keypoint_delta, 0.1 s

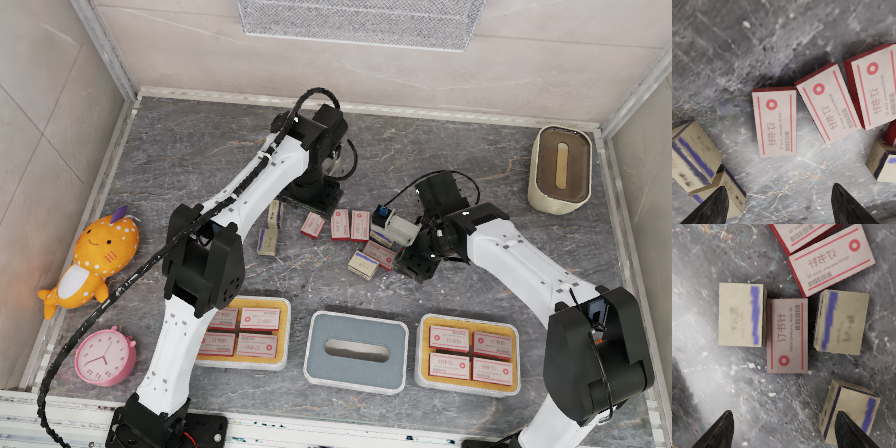R 153 843 360, -31 93 18, 50 0 86, 66. L -29 831 451, 4 100 1, 91 -3 -41, 65. Camera 917, 2 89 45, 100 -2 0

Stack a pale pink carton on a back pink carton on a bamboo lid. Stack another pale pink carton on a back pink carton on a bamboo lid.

R498499503495498500492498502 L500506502495503498486496500
